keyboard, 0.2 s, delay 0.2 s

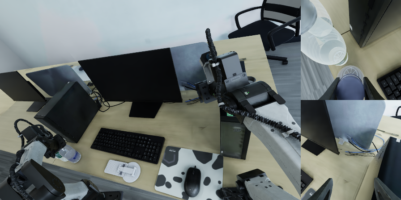R 83 402 433, -16 51 84, 98 0 19, 67. L -700 559 412, -45 75 48, 73 0 68, 37. Camera 710, -23 67 71, 95 32 0

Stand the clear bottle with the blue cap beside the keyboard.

R> x1 L> x37
